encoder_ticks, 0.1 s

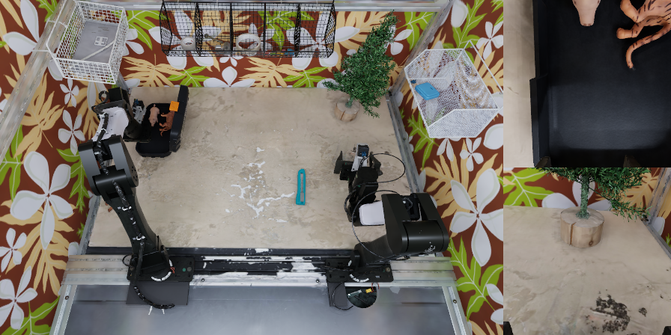R joints 2 85 11 62 12 -3, 355 -325 112, 96 -18 -22, -16 -98 10, 91. L joints 17 119 95 -49 6 16, 451 421 74, 29 -1 -96, -4 -100 0, 40. Camera -170 25 980, 48 0 -88, 0 -100 0
2066,3013,2169,2751,2190,2011,91,2242,3403,3126,1492,2113,2236,40

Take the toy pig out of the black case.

2066,3013,2169,2751,2190,2011,91,2242,3411,3108,1515,2111,2235,39
